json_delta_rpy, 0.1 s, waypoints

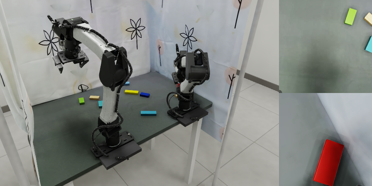R 181 -373 62, 46 -39 -80, -44 -88 18, 51. L 272 273 303, 44 -1 -90, -1 -100 1, 94. Camera -703 601 762, 69 -51 -52, -60 -80 0

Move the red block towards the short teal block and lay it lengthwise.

{"right": {"position": {"x": 12.3, "y": -16.3, "z": -23.8}, "rotation": {"roll": -1.7, "pitch": -4.0, "yaw": 0.6}, "grip": 0.53}}
